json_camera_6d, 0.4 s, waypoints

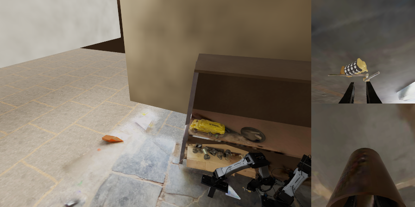R 1077 759 1297, -2 85 52, 69 -37 62, 26. L 840 762 1383, -12 71 70, -82 32 -47, 19. Camera 1417, 0 -85 -53
{"right": {"position": [1.077, 0.759, 1.297], "rotation": [-0.723, -0.371, 0.583, 0.691, -0.369, 0.622], "gripper": 0.026}, "left": {"position": [0.840, 0.762, 1.383], "rotation": [0.553, 0.631, -0.545, -0.825, 0.321, -0.466], "gripper": 0.019}}

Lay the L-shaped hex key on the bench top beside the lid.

{"right": {"position": [1.077, 0.759, 1.297], "rotation": [-0.723, -0.371, 0.583, 0.691, -0.369, 0.622], "gripper": 0.026}, "left": {"position": [0.825, 0.779, 1.392], "rotation": [0.533, 0.654, -0.537, -0.830, 0.283, -0.481], "gripper": 0.018}}
